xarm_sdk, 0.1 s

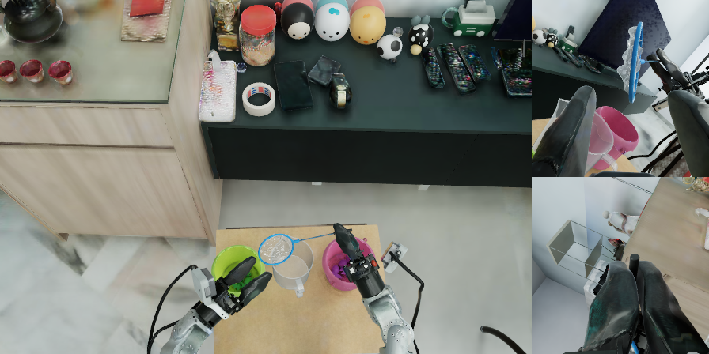R 387 -113 428, 87 40 29, 39 -18 -90, 4. L 334 60 387, 63 -76 18, -71 -46 54, 50. Camera 59 32 1295, 46 -1 -89, -5 -100 -2
right.set_servo_cartesian([386.6, -113.0, 427.5, -72.0, -18.5, -71.0])
right.set_gripper_position(47)
left.set_servo_cartesian([333.6, 60.4, 387.4, 71.7, -55.5, 54.9])
left.set_gripper_position(596)

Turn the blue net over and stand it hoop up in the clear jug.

right.set_servo_cartesian([383.2, -111.3, 422.6, -71.4, -16.9, -70.7])
right.set_gripper_position(0)
left.set_servo_cartesian([332.4, 57.8, 387.3, 70.3, -54.3, 55.1])
left.set_gripper_position(603)
